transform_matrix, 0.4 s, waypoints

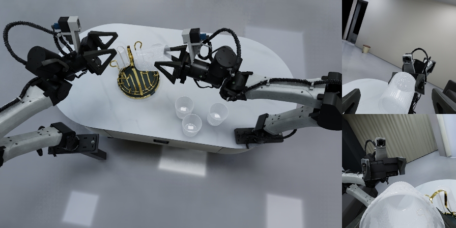R 175 -9 344, 33 93 13, 88 -25 -40, 76. L 196 129 392, 23 -93 29, -92 -11 36, 93. Camera -196 -29 854, 35 0 -94, -4 -100 -2
right matrix: 0.342 0.880 0.330 0.175 -0.250 -0.253 0.935 -0.009 0.906 -0.402 0.134 0.344; gripper: 0.076
left matrix: 0.306 -0.925 0.225 0.196 0.350 -0.111 -0.930 0.129 0.885 0.364 0.290 0.392; gripper: 0.093

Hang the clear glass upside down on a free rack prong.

right matrix: 0.298 0.904 0.306 0.169 -0.405 -0.171 0.898 -0.001 0.864 -0.392 0.315 0.392; gripper: 0.069
left matrix: 0.320 -0.900 0.297 0.181 0.543 -0.082 -0.836 0.133 0.777 0.428 0.462 0.428; gripper: 0.094
